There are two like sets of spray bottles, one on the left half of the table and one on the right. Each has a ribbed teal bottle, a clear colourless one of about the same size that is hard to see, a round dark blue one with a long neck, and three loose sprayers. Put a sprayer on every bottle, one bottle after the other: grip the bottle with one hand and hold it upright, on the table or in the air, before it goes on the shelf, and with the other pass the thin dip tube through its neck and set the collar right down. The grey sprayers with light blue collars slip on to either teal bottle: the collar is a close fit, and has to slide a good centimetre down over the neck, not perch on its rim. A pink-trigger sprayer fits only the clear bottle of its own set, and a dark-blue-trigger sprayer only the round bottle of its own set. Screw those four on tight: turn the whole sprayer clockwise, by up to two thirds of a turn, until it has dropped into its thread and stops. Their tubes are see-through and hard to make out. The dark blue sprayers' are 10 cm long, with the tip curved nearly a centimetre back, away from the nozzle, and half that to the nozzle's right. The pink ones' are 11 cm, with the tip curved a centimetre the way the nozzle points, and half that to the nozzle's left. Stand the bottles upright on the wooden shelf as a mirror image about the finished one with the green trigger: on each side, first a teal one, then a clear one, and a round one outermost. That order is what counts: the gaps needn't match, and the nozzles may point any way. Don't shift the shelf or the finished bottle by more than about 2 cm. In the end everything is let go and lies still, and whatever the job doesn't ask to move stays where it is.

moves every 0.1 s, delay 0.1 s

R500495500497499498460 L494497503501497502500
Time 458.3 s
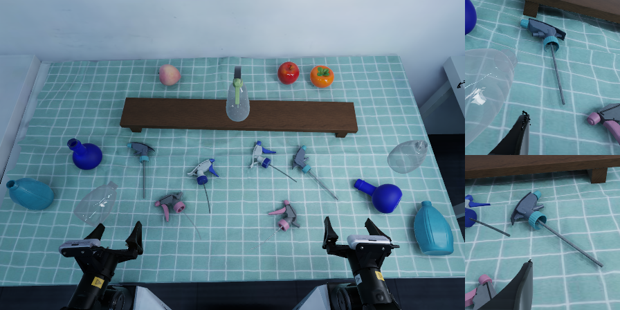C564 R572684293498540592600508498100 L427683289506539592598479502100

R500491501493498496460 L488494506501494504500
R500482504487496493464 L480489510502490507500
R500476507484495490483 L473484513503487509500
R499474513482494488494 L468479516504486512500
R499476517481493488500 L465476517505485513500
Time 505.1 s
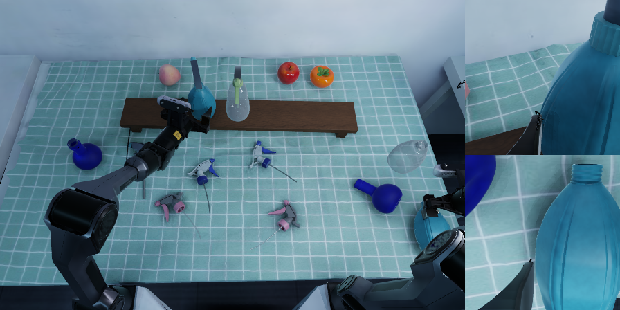C564 R637686297514598490599485493099 L470677377534529590594499465076

L474500480490495503484
L468509480485493505494
L461518480479490506500
L460523480477489507500
L461526482476489506500
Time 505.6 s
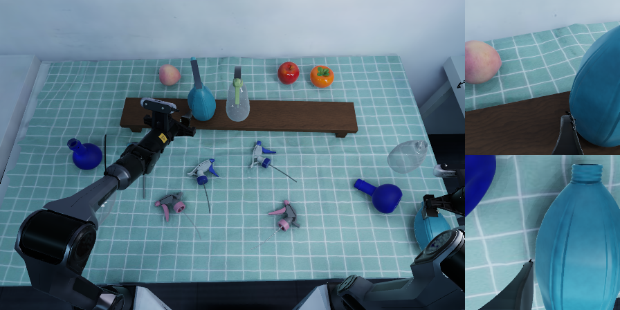C564 R637686297514598490599485493099 L459675370525542587596500473050

L463527483475489505500
L465524486476489504500
L468522487476490503500
L471522487476491502500
L473524487475491502500
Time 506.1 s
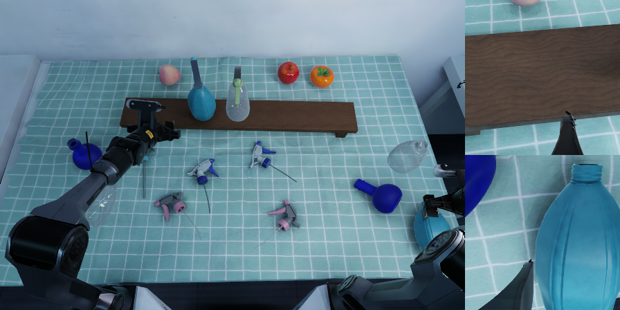C564 R637686297514598490599485493099 L445683365509568573599500487050

L474527485474491502500
L475527483473491501500
L476525481473491500500
L478523480473491499500
L480519476473492499500
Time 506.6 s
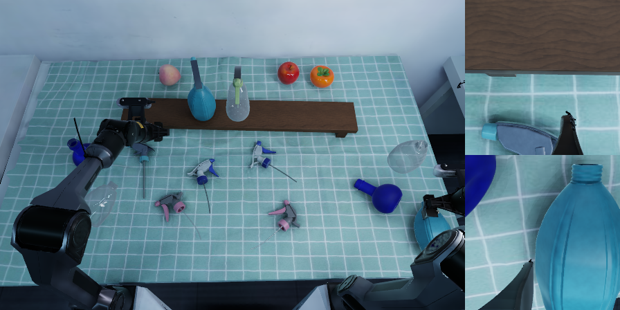C564 R637686297514598490599485493099 L435690361500587549600500499050

L482516474474492498500
L488512478481494498500
L491509479483495498500
L494506480485496498500
L494505480485497498500
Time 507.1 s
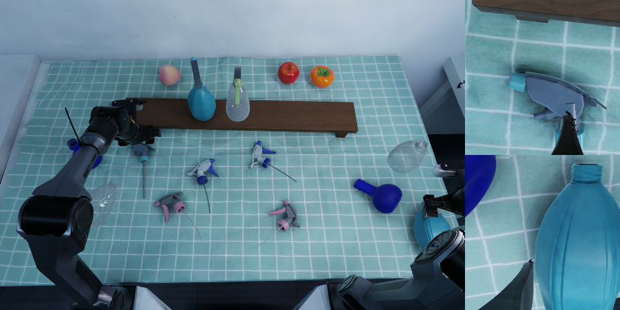C564 R637686297514598490599485493099 L429693355498596527600500508050

L495505481487497498500
L497505484489498499500
L498504485490498499500
L498503485491498498500
L497502484490497498500
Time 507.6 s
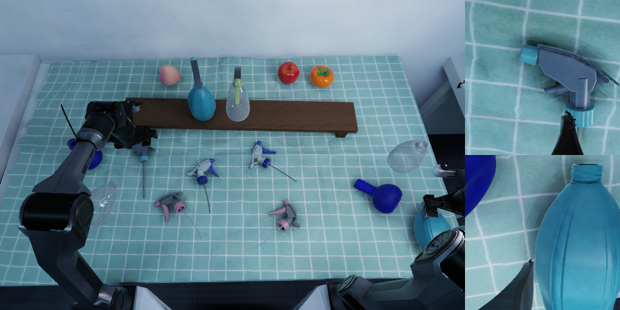C564 R637686297514598490599485493099 L427693351498599516599500511050

L497502484490498498500
L499503487492498498500
L501504489494499499500
L502504491495499499500
L502504492496500499500
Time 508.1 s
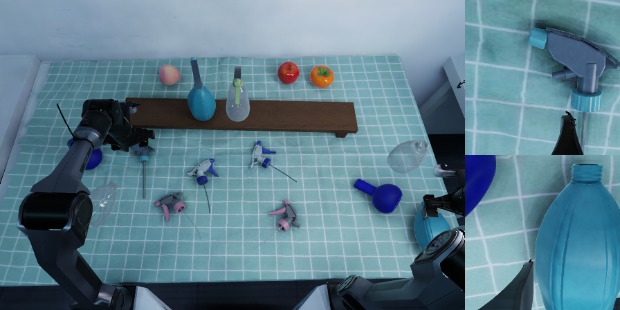C564 R637686297514598490599485493099 L426693349499599511599500513050

L502504492496500499500
L502504493496500499500
L502504493496500499500
L501503494497500499500
L500502497
L500501498
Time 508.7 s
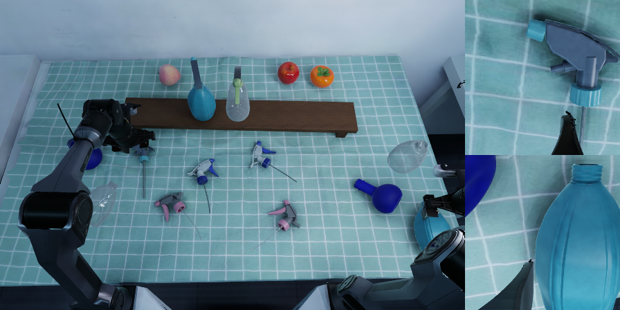C564 R637686297514598490599485493099 L426693348500600508599499513050

hold
hold
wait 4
R500507498498500502500 L500508501498500500500
R500513496496501504500 L500517501495500500500
R499524494492501508500 L500530502493499500500
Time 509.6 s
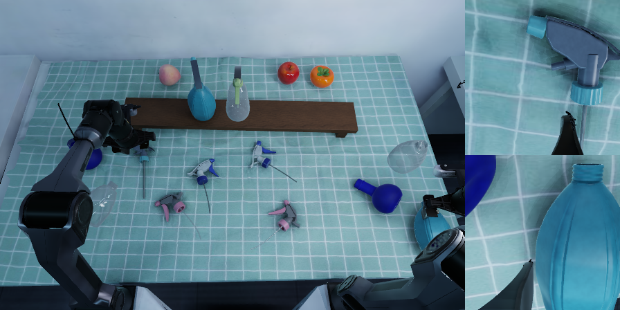C564 R637687297513598489599486493099 L426695347500600506599499514050

R499530492491502510500 L500534503492499500500
R499524493492501508500 L500525504495499500500
R499522493494501507500 L500518505
R500519494495501505500 L500514505500500500500
R499519494495501505500 L500513506
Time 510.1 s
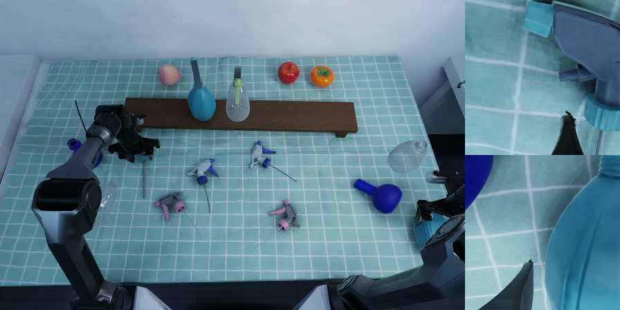C564 R637697294502598478600496492099 L426707346500600495599501514050

R499514496496501504500 L500511506
R500511497497501502500 L500508505
R500509497 L500507505
R500509496 L500506504
R501510496499500500500 L500506504
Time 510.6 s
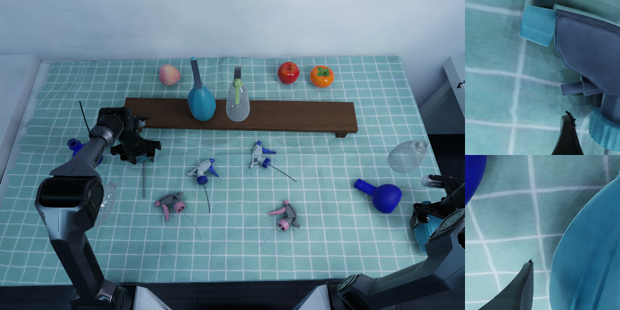C564 R636702293498597474600500491099 L426710346500600495599501514050

R501510496 L500505504
R500510496 L500503504
R500510495 L500502504
R500509496 L500501504
R500507496 L500501504
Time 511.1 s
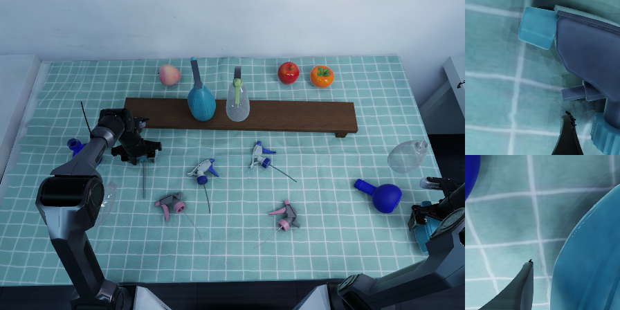C564 R636705292497596474600501491099 L426711346500600495599501514050

R501504497 L500501504
R500503497499500500460 L500501503501500500460
R500503497499500500460 L500501502500500500460
R500503497499500500460 L500501501500500500463
R500503498500500500460 L500499501500500500473
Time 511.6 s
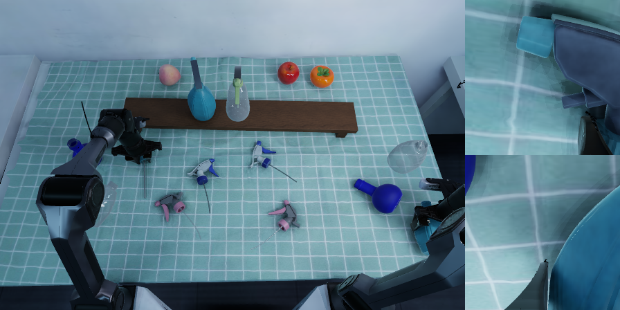C564 R636706292497596474600501491081 L426712346500600495599501514028

R500503498500500500460 L500499501500500500473
R500502497499500500460 L500499501500500500473
R499502497
R499502497
R499502498
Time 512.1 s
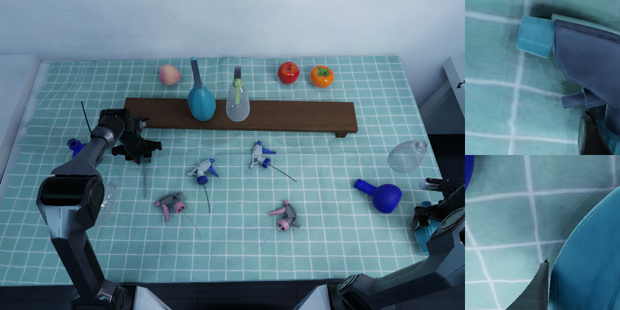C564 R636706292497596474600500491081 L426712347500600496599501514028

R499502498
R499502498
R499502498
R499502498
R499501498
R499493499 L500492501
R499485499500500500490 L499485501501500501490
R498470503504499497490 L497476503505499503490
R496456508507498494490 L495468504508499505490
R493448518512495490490 L493465509514499508490
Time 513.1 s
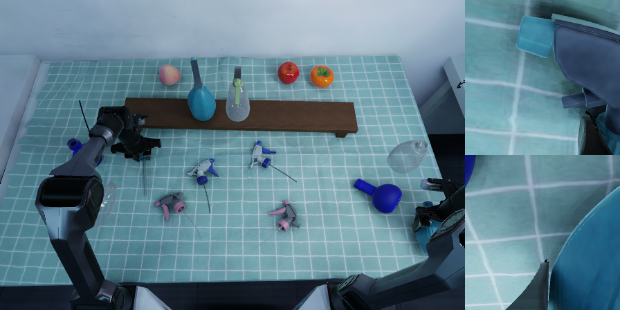C564 R636702292499597475600499491081 L426708348500600498599501515028

R489447527515493489490 L490467513517498511490
R485453537518490489490 L491469516520499511490
R482459543520488489490 L493468519522499511490
R482467546519488490490 L495468520522500510490
R483471548519488491490 L497468519522501509490
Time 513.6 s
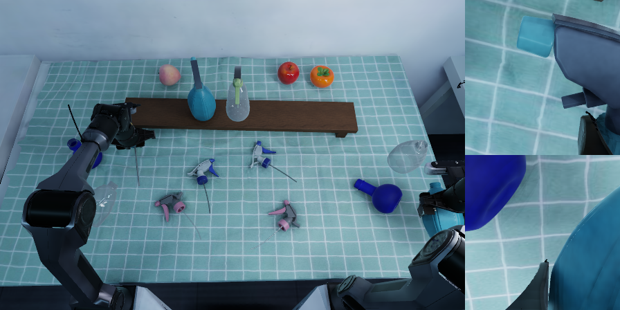C564 R632686301514599493599486499081 L422696354486597521598510519028

R487476540516490493490 L499474516518501506490
R486478540516491493490 L501473515517502505490
R484478543517490493490 L503471515518503505490
R484479542516491493490 L504472514517503504490
R482478544517491494490 L507470515518504503490
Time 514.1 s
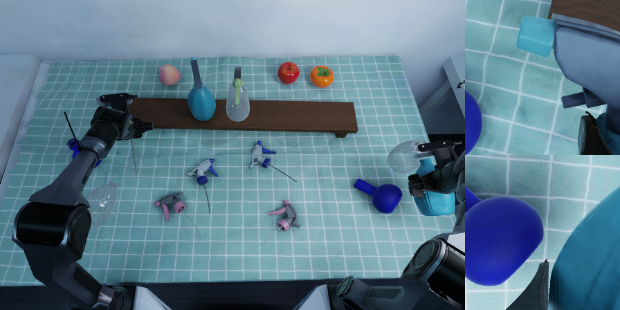C564 R627680316523596514597476509081 L421686360479588543597513521028

R481478545517491494490 L508469515518504503490
R480478544517492494490 L510469514517504503490
R478479545517492495490 L512468514517505502490
R477479546518492495490 L514467513517506501490
R476479546518492495490 L515467512517507501490
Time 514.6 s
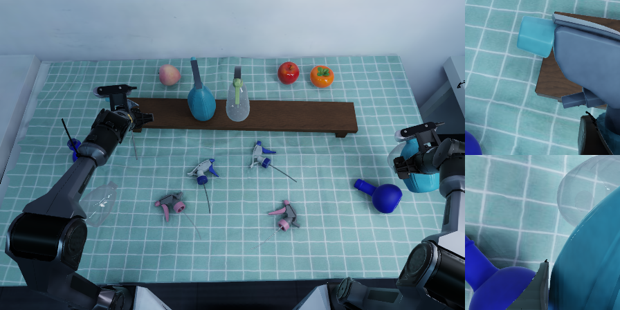C564 R620677331526591533593467516081 L423676366478576561597512520027

R474480546518492496490 L518467511517508500490
R473481545518492497490 L520466510517509500490
R472482544518492497490 L522466510517509499490
R480486532513494498490 L517475506512507500490
R477487531513494499490 L520476505512507499490
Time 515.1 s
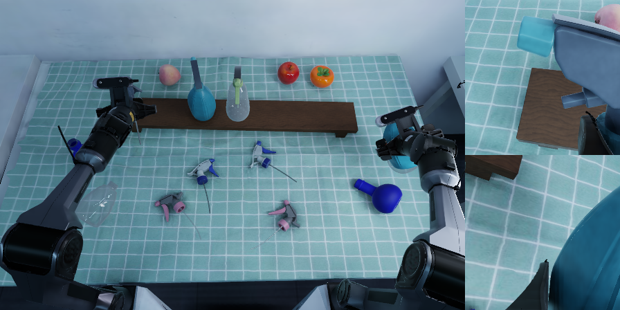C564 R611674345526582552590460518081 L427665371483563576599509514027

R473487533514494499490 L523474504512509499490
R468486538516493499490 L527470504514510498490
R475486529513495499490 L521476502511508499490
R475486528513494499490 L523476501510509498490
R470487529513493500490 L526475500511511498490
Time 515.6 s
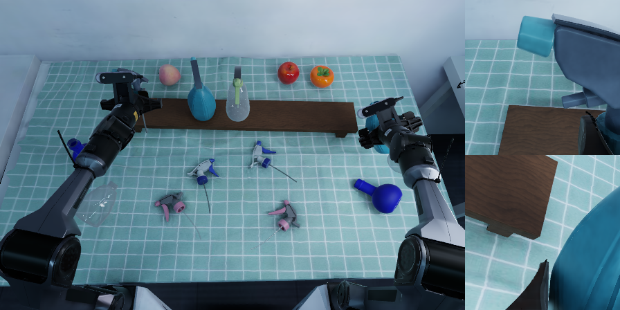C564 R601673357522572565588456519081 L434656374492550586600506506027

R464487533515491500490 L531472500512513498490
R472487525512493500490 L525478499510510498490
R470487523512493501490 L527478497509511498490
R466488523513492502490 L530478495509512498490
R459488526515490502490 L536474494510514497490
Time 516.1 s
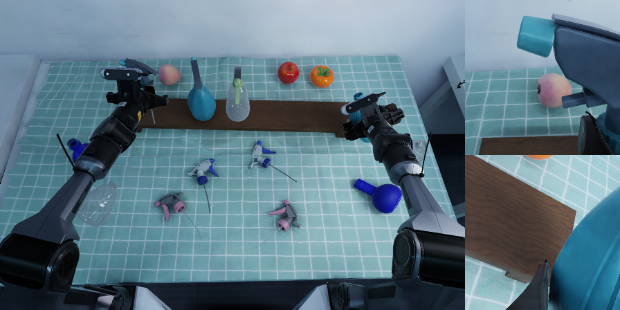C564 R590673365516564576586453522081 L442649375504539592600503495027

R468488520512492502490 L528480495508511498490
R467488517512492503490 L529481493507511498490
R463489516512491504490 L531480491507513498490
R456490518513489506490 L537477490509515497490
R465489515510491504490 L529482491507512498490
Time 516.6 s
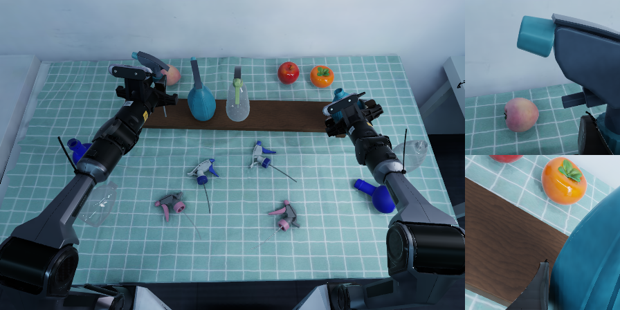C564 R577674371505554584585453525081 L453643375517530594598501481027

R463489511510490505490 L530483489506513498490
R459490509510489506490 L532483487505514498490
R452492509511488508490 L538481485506517497490
R448493507511486508490 L542481482506518497490
R448493504510486508490 L542481481506519497490
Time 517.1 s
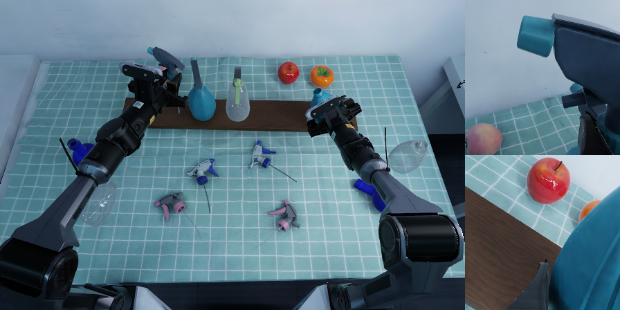C564 R563676374490546588584456533081 L464638372534523591594500465027

R449493501509486509490 L541481480506518497490
R449494498508486510490 L541481478506518497490
R449495495507485510490 L541482477505519497490
R452495493506486510490 L539483477505518497490
R452495490505485511490 L539485476504519498490
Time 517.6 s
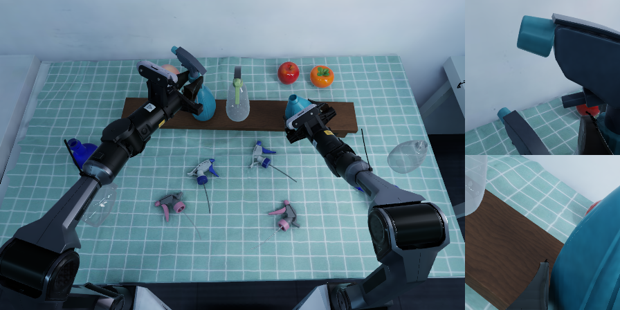C564 R544679373469538587582464545081 L478633366554516582584499445027

R452495487504485511490 L539488475503519498490
R455495487504486511490 L537491476502518498490
R456496484503485511490 L537494474502519498490
R457496481502485512490 L537495473502519498490
R461496481501486511490 L534495474502518498490
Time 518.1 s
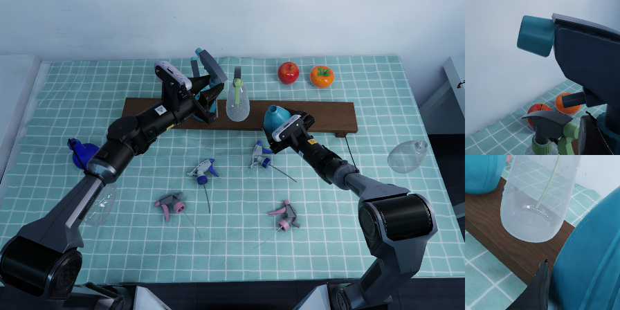C564 R528683366449532580576474559081 L492629359572511568569499427027

R461496478500486511490 L533494473502518498490
R461497476499485512490 L533494472502519498490
R465496478499487511490 L529495474502517498490
R469495479499488510490 L524497477501514499490
R473493481499489509490 L518498482501511499490
